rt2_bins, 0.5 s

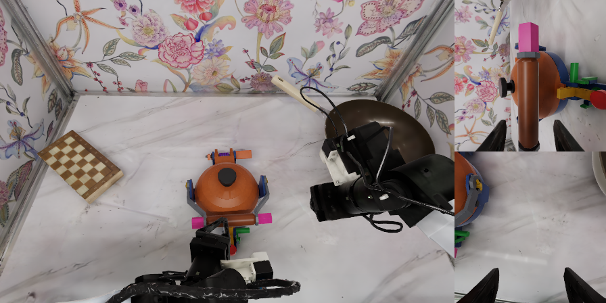R 248 -215 180, 34 6 -94, 18 -98 0, 70. L 195 9 140, 85 -29 -44, -47 -3 -88, 51. Camera 8 8 696, 58 -1 -81, 0 -100 1

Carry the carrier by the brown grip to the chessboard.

0 128 128 128 128 128 128 64 129 129 127 129 128 127 115
